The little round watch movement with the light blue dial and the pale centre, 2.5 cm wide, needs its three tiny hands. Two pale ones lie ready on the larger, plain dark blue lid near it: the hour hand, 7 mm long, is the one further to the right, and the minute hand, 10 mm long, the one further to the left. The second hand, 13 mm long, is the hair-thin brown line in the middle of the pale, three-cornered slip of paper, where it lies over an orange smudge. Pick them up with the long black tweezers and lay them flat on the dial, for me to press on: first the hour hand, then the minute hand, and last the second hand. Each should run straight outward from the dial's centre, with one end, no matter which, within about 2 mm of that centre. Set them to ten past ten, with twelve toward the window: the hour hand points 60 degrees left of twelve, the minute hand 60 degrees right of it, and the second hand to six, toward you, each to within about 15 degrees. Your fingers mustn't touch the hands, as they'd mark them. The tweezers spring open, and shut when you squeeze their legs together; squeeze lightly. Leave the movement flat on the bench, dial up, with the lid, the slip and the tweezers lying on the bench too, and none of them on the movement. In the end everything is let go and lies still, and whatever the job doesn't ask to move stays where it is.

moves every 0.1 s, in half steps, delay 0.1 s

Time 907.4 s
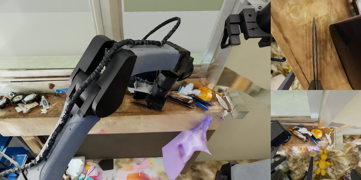C547 R567565345500588548600498504093 L514637350475597508537502593005

L492502498
L492504498
L494504501
L496500501
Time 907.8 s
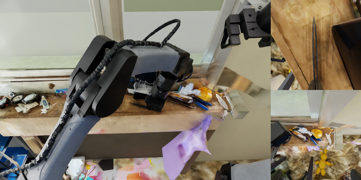C547 R567565345500588548600498504093 L513638350475597508537502593005

L496498501
L496498501
L496498501
L496498499
L496498501
L496498499
L496498499
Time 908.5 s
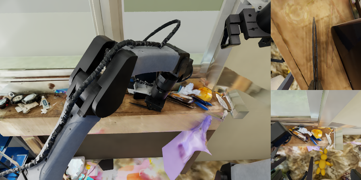C547 R567565345500588548600498504093 L513639350475596508537501593005

L496498497
L498498498
L498498498
hold
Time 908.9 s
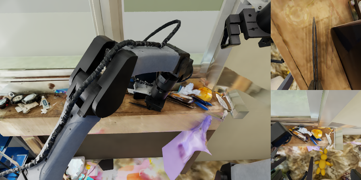C547 R567565345500588548600498504093 L513639350474596509536501593005

hold
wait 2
L498498498500500502515
L500498500500500500515
L502498500500500500509
